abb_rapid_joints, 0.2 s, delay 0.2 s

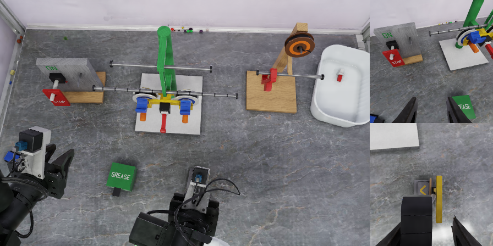R joints 71 102 73 -58 39 79, 205 -26 117, 60 -16 -78, -18 -98 7, 51. L joints 2 45 39 -28 15 9, 281 272 214, 81 -22 -54, -26 -97 0, 38. Camera 142 2 817, 33 1 -94, 3 -100 0
T_ROB_R: MoveAbsJ [71.1,102.4,73.5,-58.3,38.6,79.3], vmax, fine, tool0;
T_ROB_R: g_MoveTo 51.3;
T_ROB_L: MoveAbsJ [1.9,44.7,39.1,-27.9,14.9,9.0], vmax, fine, tool0;
T_ROB_L: g_MoveTo 37.8;

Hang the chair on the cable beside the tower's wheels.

T_ROB_R: MoveAbsJ [63.2,104.9,85.2,-67.0,19.1,71.0], vmax, fine, tool0;
T_ROB_R: g_MoveTo 51.6;
T_ROB_L: g_MoveTo 38.3;
